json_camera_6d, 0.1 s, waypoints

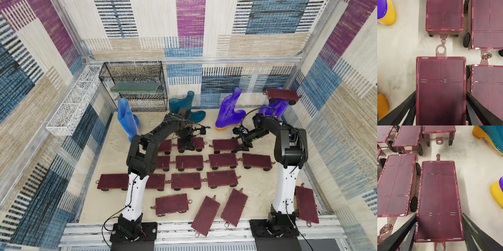R 267 108 982, -71 47 52, -2 -76 65, 75. L 21 101 961, 45 54 71, 7 77 -63, 75. Camera 879, -2 -63 -78
{"right": {"position": [0.267, 0.108, 0.982], "rotation": [-0.703, -0.449, -0.551, -0.024, -0.760, 0.650], "gripper": 0.075}, "left": {"position": [0.021, 0.101, 0.961], "rotation": [0.890, -0.332, -0.311, 0.069, 0.773, -0.630], "gripper": 0.075}}

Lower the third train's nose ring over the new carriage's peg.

{"right": {"position": [0.268, 0.105, 0.987], "rotation": [-0.716, -0.423, -0.555, -0.030, -0.777, 0.629], "gripper": 0.064}, "left": {"position": [0.028, 0.104, 0.965], "rotation": [0.890, -0.333, -0.312, 0.068, 0.773, -0.631], "gripper": 0.070}}
